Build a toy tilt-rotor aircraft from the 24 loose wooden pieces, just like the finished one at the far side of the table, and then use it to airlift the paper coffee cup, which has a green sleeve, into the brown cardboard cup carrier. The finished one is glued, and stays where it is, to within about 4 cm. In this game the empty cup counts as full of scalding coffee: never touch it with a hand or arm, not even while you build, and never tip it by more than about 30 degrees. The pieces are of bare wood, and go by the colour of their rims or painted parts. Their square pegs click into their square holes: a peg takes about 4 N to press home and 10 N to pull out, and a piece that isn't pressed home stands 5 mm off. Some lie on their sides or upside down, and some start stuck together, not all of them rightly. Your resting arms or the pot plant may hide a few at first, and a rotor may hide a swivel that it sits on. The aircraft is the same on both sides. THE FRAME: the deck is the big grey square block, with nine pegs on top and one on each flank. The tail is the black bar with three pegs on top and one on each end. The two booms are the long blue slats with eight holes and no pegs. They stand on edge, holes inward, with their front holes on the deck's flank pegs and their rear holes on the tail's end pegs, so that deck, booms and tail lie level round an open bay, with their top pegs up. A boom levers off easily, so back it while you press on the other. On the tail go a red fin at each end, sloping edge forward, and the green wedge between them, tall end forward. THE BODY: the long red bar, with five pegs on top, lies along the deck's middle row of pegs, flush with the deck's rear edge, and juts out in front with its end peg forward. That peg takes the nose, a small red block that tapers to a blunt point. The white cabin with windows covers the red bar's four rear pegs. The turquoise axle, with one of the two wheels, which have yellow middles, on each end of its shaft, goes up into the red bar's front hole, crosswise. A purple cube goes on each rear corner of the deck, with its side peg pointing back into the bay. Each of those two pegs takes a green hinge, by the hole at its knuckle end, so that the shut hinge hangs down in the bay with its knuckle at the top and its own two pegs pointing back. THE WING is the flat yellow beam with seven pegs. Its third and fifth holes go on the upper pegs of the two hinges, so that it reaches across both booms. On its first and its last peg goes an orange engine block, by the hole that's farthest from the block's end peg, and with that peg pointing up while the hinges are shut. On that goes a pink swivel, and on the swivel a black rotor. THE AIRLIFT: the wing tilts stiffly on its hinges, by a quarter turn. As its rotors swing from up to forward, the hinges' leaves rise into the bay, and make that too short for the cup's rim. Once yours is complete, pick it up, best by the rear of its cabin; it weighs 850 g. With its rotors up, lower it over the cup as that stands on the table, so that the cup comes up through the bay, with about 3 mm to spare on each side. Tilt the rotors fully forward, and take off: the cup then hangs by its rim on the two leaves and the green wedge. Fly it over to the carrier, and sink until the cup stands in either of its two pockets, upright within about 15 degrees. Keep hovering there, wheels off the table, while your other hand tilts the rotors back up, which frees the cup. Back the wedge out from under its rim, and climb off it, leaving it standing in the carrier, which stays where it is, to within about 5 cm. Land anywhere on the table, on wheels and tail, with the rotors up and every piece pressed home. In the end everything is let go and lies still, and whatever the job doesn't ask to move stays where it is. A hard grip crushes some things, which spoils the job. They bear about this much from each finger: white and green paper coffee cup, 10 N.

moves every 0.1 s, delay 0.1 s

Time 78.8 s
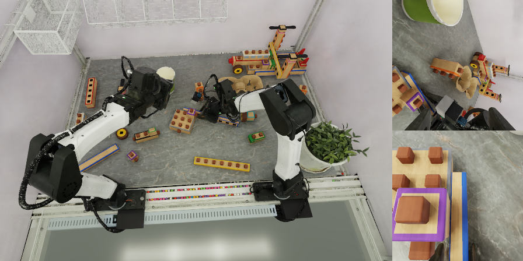C562 R503705381433571522531499595029 L474662382539556573534418545057

R538466487498502499500
R545477490495505497507
R546491496492508496507
R544507498489510495500
R544513500487512494514
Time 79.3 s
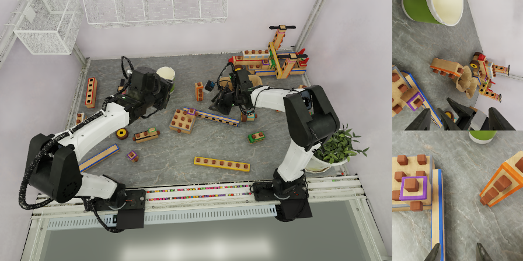C562 R518695385437572529540497592035 L474662382539556573534418545057

R543509504489513494514
R540504508491514494507
R541502509492515494506
R543502508491516494506
R542503506491515494500
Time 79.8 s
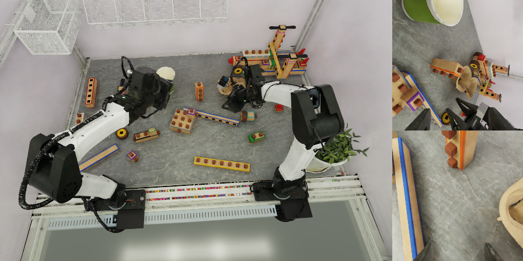C562 R535697390450580533557502582054 L474662382539556573534418545057

R544503504491516494500
R545503502490517494500
R543505499490516495500
R545503498490517495500
R545503496490517495500
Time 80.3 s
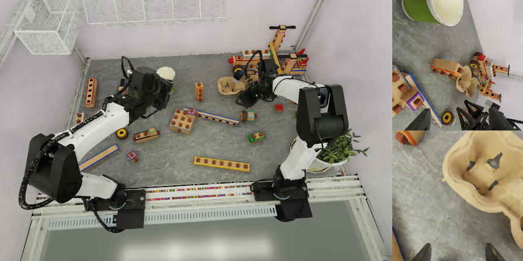C562 R551696394461585536570502571054 L474662382539556573534418545057

R543503494490516495500
R544503492489517495500
R545502490489517496500
R543502489489516496500
R544503486489517496500
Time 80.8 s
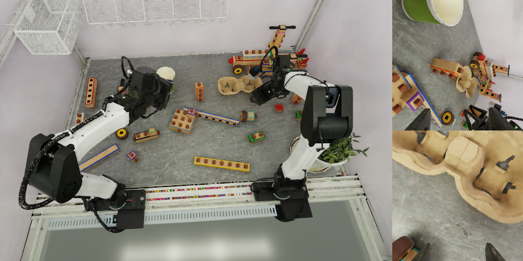C562 R568695395475590536584502555054 L474662382539556573534418545057

R543503483488517496500
R541503482488516496500
R539503481489516497500
R534504481489514497500
R529506481489513498500
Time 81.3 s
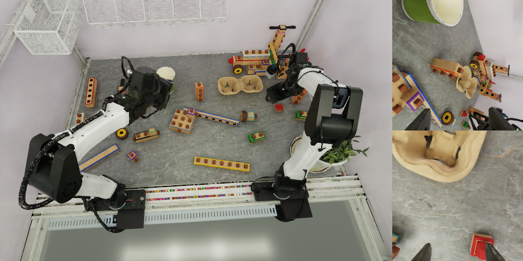C562 R585694392486594532592500538054 L474662382539556573534418545057

R524505483490511498500
R520505485492510499500
R514511487492508500500
R510514489493506500500
R507516491493505501500
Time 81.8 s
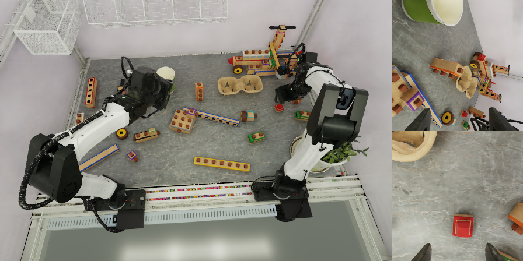C562 R592694390492595529596499529054 L474662382539556573534418545057

R506518491493505501500
R507520492493505501500
R507520492494505501500
R505519493494504501500
R504517493495504501500
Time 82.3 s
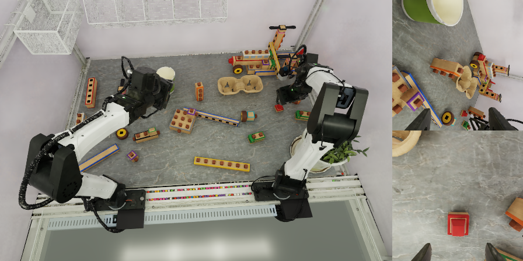C562 R594696389494596528596498527054 L474662382539556573534418545057

R502516493495503501500
R501516492495503501500
R501516492494503502500
R501516491494503502500
R500514491495502502500
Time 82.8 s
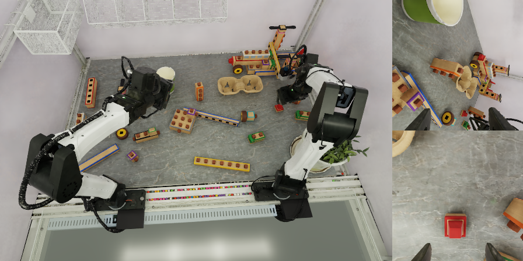C562 R595697390494596527597499525054 L474662382539556573534418545057

R499509492496501501500
R499505495
R499502497
R499502497
R499501498
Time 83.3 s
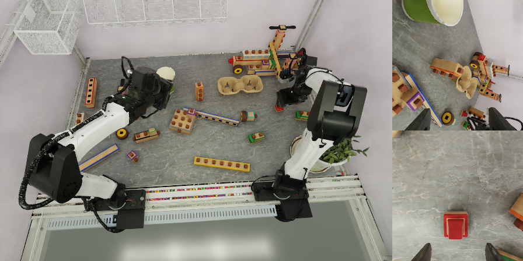C562 R595699388494597524597500524054 L474662382539556573534418545057

R499501498
R499501498
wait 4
R498505500
R496509499502499500500
R497515502
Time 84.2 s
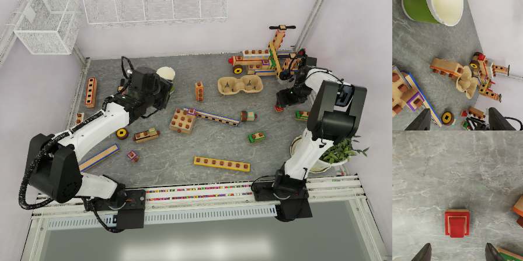C562 R594702386493597522597501524054 L474662382539556573534418545057

R498515507503500499500
R500510513504500499500
R501508513504500499500
R500507512504500499500
R499507510504500499500
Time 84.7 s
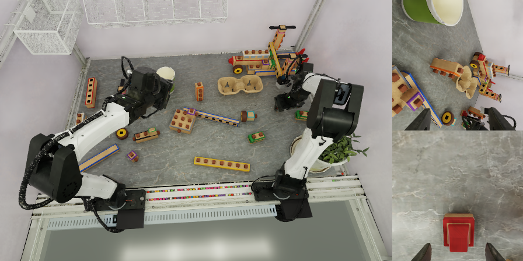C562 R595707387494597522597501524054 L474662382539556573534418545057

R499507509503500499500
R498505509503500499500
R498504510503499500500
R497504509503499500500
R497503508
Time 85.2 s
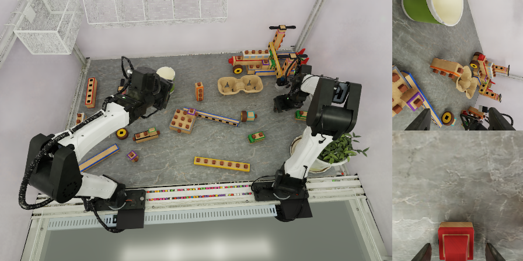C562 R595710387494597522597501523054 L474662382539556573534418545057

R497501508
R497499507503499500500
R497498507
R497498507
R497498506
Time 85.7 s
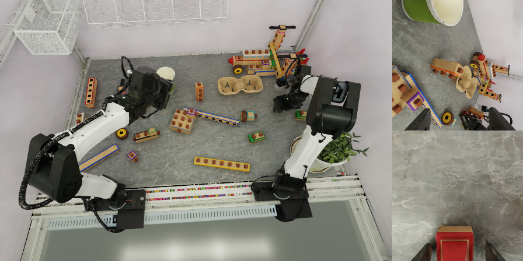C562 R595711388494597523597500523054 L474662382539556573534418545057

R497499505
R497499504
R498499502
hold
hold
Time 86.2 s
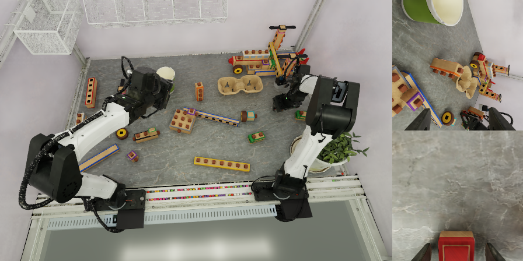C562 R594710389494597525597500524054 L474662382539556573534418545057

hold
R499500500500500500460
R499500500500500500460
R499500500500500500465
R500500500500500500470
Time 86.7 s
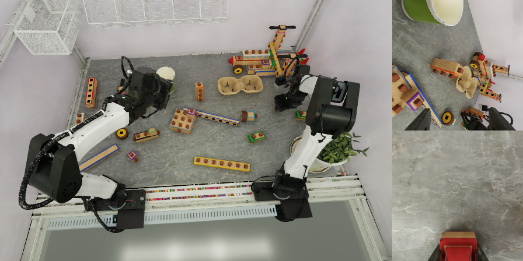C562 R594710389494597525597500524030 L474662382539556573534418545057

R500499500500500500470
R500499500500500500470
R500489501 L501490500
R499479501 L502481500
R490470507501498502490 L490476504501500504500
R480461515503497504490 L479479506502500508500
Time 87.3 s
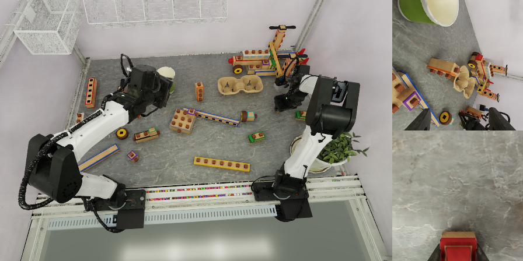C562 R593710388493597522597501524030 L474657384539555574534417544057

R476457520505497505490 L470488506501500511500
R470457520506496507490 L466498505501501514500
R468460517506496508490 L466503504501503516500
R465461516505496509490 L464506504502504517500
R474466513505497507490 L475504501502504513500
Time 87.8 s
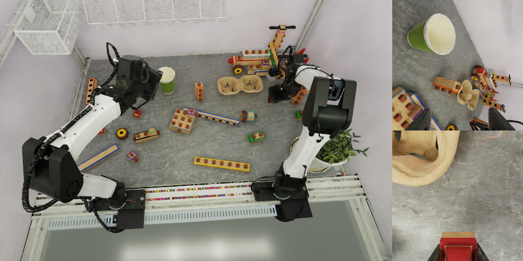C562 R580699396483595525595509531030 L459656388527558576547422543057

R472466513505497508490 L475503501502504514500
R470466512504497509490 L473505500502504515500
R463463513504496510490 L464508501501504517500
R471468512504497508490 L473507499500503513500
R470471509503497508490 L473509497500504513500
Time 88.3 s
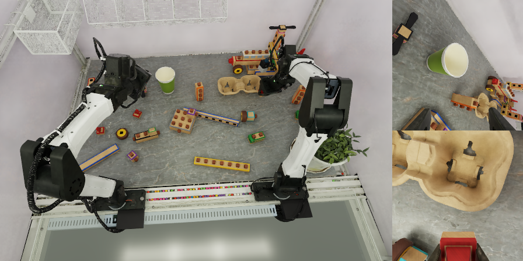C562 R569691400473593527592516536030 L447656391519560578558429540057

R468472506502497509490 L472510496499505514500
R462468508502495510490 L463512497499504517500
R470473507502496508490 L472513495498503513500
R470474505502496508490 L474514492497504514500
R468476502500496509490 L472517491496505515500
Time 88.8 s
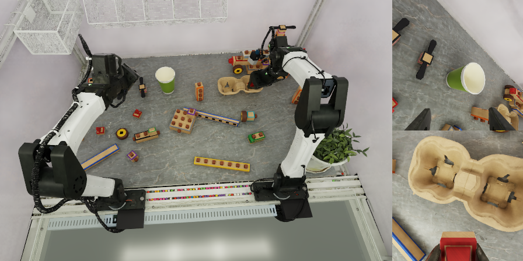C562 R557684401464589527588523541031 L436657392511561579570439538057

R462473502500495510490 L463518490496504517500
R469476503500496509490 L473516490496504513500
R469477501499496509490 L474515489496505513500
R468477498498496509490 L473515488495506514500
R462474497498495510490 L465516487495505516500
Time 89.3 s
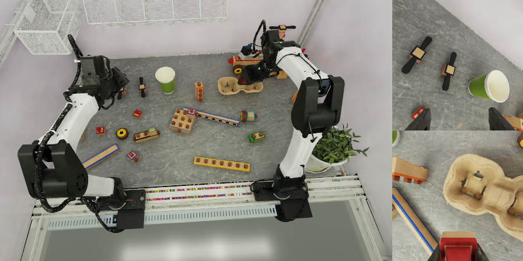C562 R544677401454586523583532546031 L422660391502563577580452537057

R469477498499495508490 L475515488495504512500
R469476496499495509490 L476516486494505512500
R469476494498495509490 L473516485494506513500
R463473492498494510490 L465518484493505515500
R470477495499495509490 L475516485494505512500
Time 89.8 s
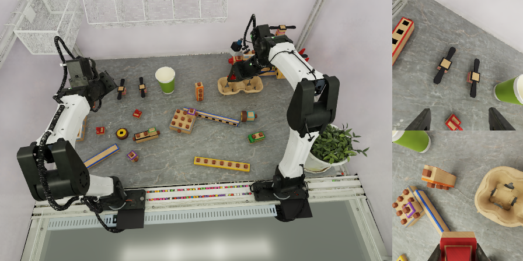C562 R531669398445582518576540551031 L408662388493566575587468537057

R470476492498495509490 L477516485493506512500
R470475490497495509490 L475517484493506513500
R464471488497494510490 L466519482492506514500
R470475491498495509490 L476518485492505511500
R471475488497495509490 L477519486492507511500
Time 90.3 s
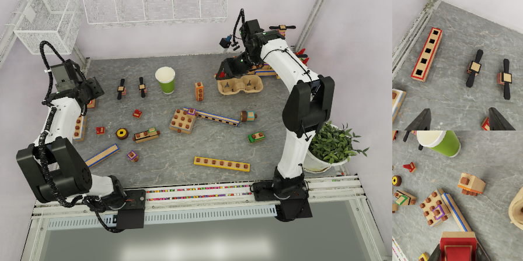C562 R519662394436576512568548555031 L394664384483567572592484536057

R472475486496494509490 L476521486491508511500
R466471483496493510490 L467525483489507512500
R472475486498494509490 L476525486490506509500
R473474484497494509490 L479527491490508508500
R474473482496494509490 L478529495491510508500
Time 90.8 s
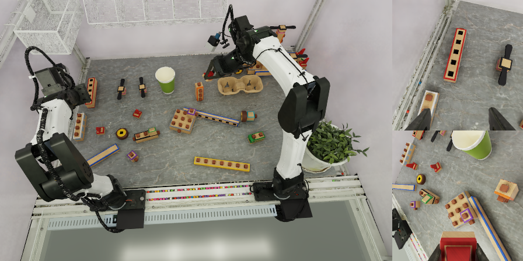C562 R508656388430571504560556557030 L383667380477570568595500531057

R469467479496493510490 L470531496491510508500
R475473483497494508490 L477523498494508506500
R477475482497494508490 L489519514498509503500
R479477482496494507490 L498518530501510500500
R477475479496493508490 L499521541503510497500
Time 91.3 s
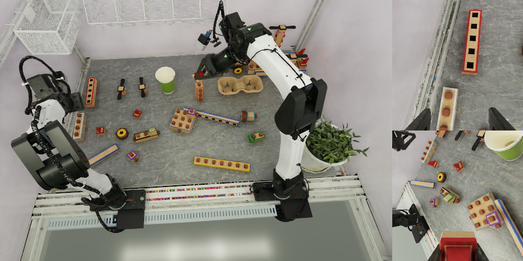C562 R499648381425566496552563558030 L374677379479575563597508523057

R482478484497494507490 L502522543504509495500
R490484490498497505490 L504518539505508495500
R497489497499499504490 L508513536505507495500
R499492500 L509510531505506496500
R499492500500499503490 L509507524504505496500
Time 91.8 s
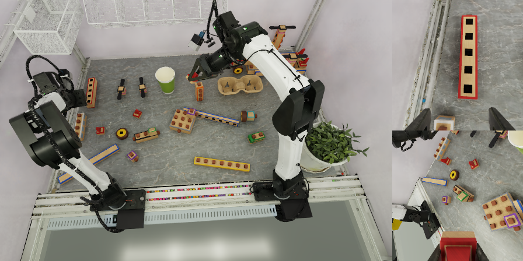C562 R495644377423563491547566558030 L372686392487574566599503516057

R499492500 L508508519503503497500
R499493501 L507509517503502497500
R500494501 L507509516502502497500
R500497501 L507509515502501497500
L507508514502501497500
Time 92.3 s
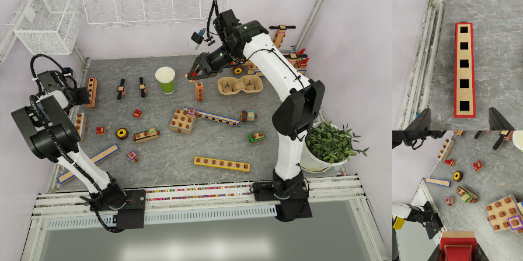C562 R494642376421561490545568558030 L372689396489573567599502514057

L507507513502501497500
L507508513501501497500
L506507512501501497500
L507506509501501497500
L507504507501500497500
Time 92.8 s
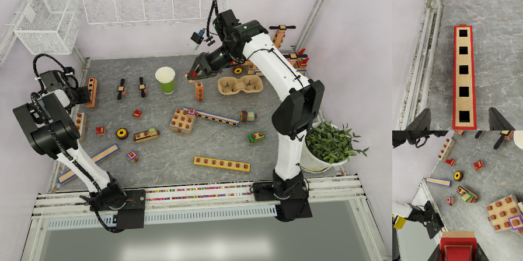C562 R494642376421561489545568558030 L371691399489573568599502513057

L507504506501500497500
L507504505500500497500
L507504505500501497500
L506504504500501497500
L504503502
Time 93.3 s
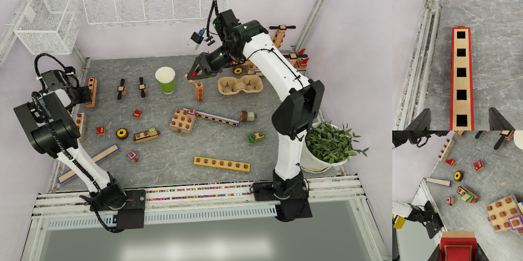C562 R494642376421561490545568559030 L373692400491572568599500513057

L502501501
hold
hold
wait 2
L498505502502500501500
L496510503504499501500
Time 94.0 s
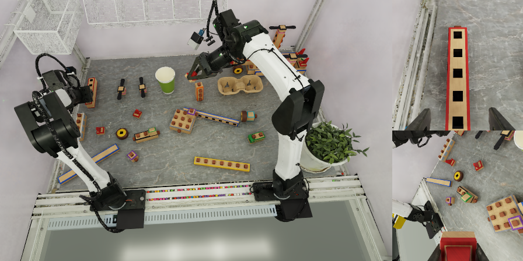C562 R494642376421561490545568559030 L373692401491571570599500513057

L497514506503500501500
L500519507
L501521508
L501520510
L499515512
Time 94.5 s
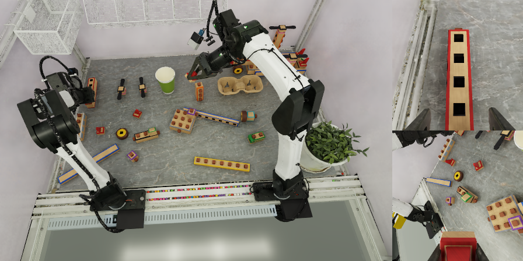C562 R494642376421561490545568559030 L373698404492571570599499512057

L496510514
L495509514
L495509513
L496508509
L496507506
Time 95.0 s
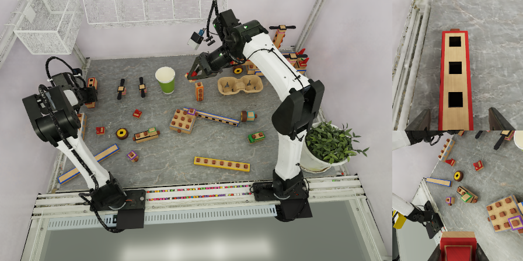C562 R494642376421561490545568559030 L373703410493570571599498511057

L495506505
L495506506
L495507506
L496505503
L496505503
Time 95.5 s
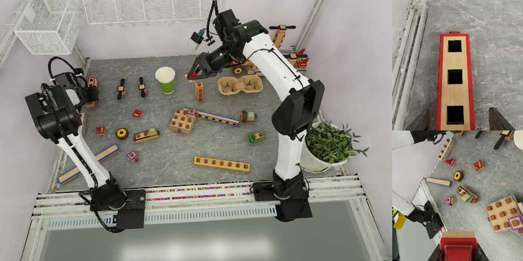C562 R494642376421561490545568559030 L372705412493570571599498511057

L495505503
L496504502
L496504500
L497502499
L496502499
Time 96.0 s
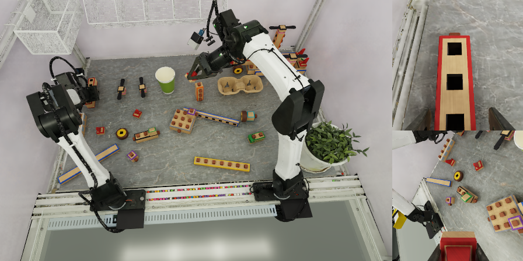C562 R494642376421561490545568559030 L372706413493570571599499511057

L496502499
L496502498
L497502499
L498501499
L499501499
hold
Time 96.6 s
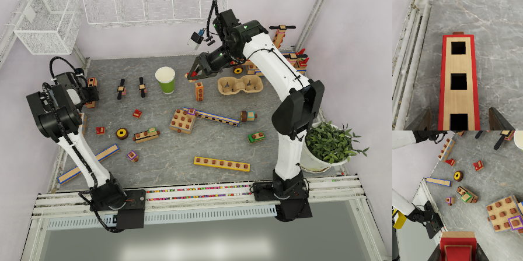C562 R494642376421561490545568559030 L371706413491570571599500513057

hold
L499501499500500499460
L498501498500499499460
L498501499500500499462
L499501499500500499470
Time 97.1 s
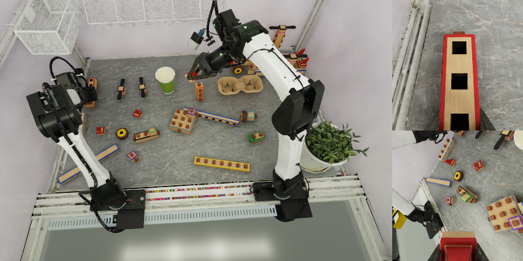C562 R494642376421561490545568559030 L371706413491570571599500513031

L500501499500500500469
L501501499500500500469
R492509497 L503497491
R483518493 L505493483
R482522493 L511488470
R482516491 L516483459
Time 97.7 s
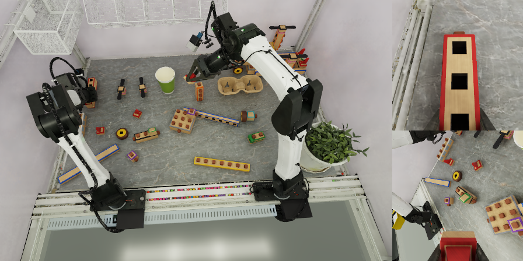C562 R490650375423562487546569557030 L373706409491570571599500513032

R487502495504501502490 L516479460
R493495498504502502490 L519474466502502501490
R497491498504502502490 L523469471505504501490
R499489497504501502490 L526469475506505502490
R500489495503501501490 L533469489510509502490
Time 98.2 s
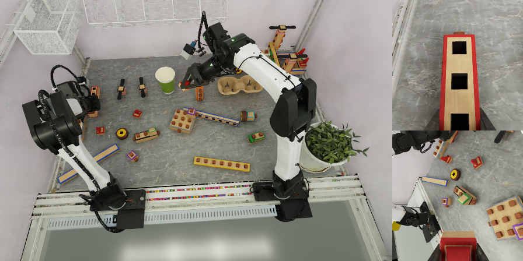C562 R488652375422562488545568557030 L381702395492572569599499513032

R501491494 L540470502514512503490
R501491493 L544473509515515502490
R500491494 L546473510516516502490
R500494497 L545469510517515502490
L542467509517514502490
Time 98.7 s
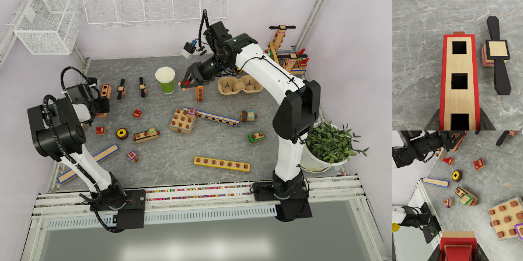C562 R488649374421561490545567559030 L396699396502564577600499498032

R500503501 L544465507518515502490
R500504501 L544465505519516502490
R500503501 L542467502518515502490
R500503501 L544467499518515501490
R500503501 L545465498518516501490
